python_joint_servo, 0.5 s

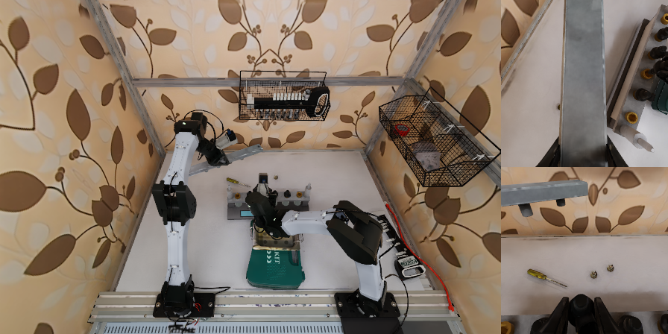R joints 56 116 69 22 54 21, 392 36 156, 97 0 -25, -1 -100 -2, 26. L joints -4 132 144 -85 30 56, 482 186 223, 22 -52 -82, -91 -42 3, 38. Camera -144 71 879, 67 1 -75, 0 -100 -1
right.servo_j([0.983, 2.017, 1.196, 0.388, 0.943, 0.374])
right.gripper.move(0.026)
left.servo_j([-0.073, 2.303, 2.513, -1.478, 0.529, 0.979])
left.gripper.move(0.038)

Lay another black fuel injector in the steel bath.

right.servo_j([0.979, 1.945, 1.250, 0.202, 0.916, 0.377])
right.gripper.move(0.000)
left.gripper.move(0.000)
